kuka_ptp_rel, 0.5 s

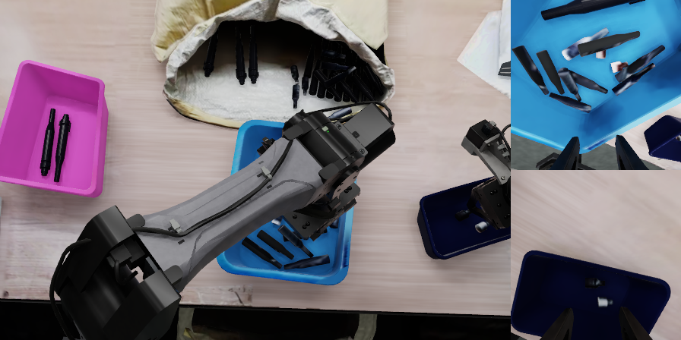R joints -16 102 76 -56 -11 -53, 352 -293 87, 18 15 -97, 62 -79 -1, 44. L joints -42 108 91 -68 6 -92, 269 -32 116, -1 -13 -99, 76 -65 8, 36. Camera 54 29 812, 37 6 -93, 16 -99 0

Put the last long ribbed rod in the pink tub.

R: GRIP(45.0)
L: PTP_REL {A1 4.18, A2 1.70, A3 3.06, A4 4.05, A5 -5.43, A6 40.17}
L: GRIP(38.1)
